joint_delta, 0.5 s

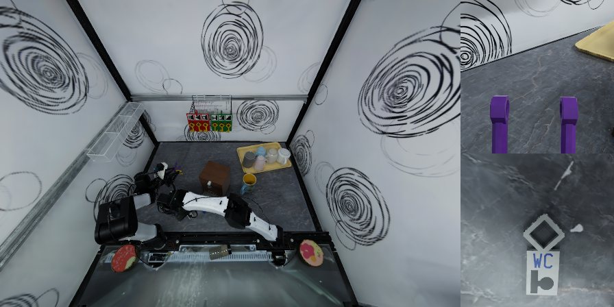R joints 76 136 126 -69 7 34, 134 183 84, 15 14 -98, 68 -74 0, 49. L joints 18 83 23 43 56 14, 352 271 163, 76 -63 -14, -64 -77 0, 40. Camera -121 -57 892, 64 -1 -77, -1 -100 1

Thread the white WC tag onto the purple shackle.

R490510433577500500501 L500500500499500500489
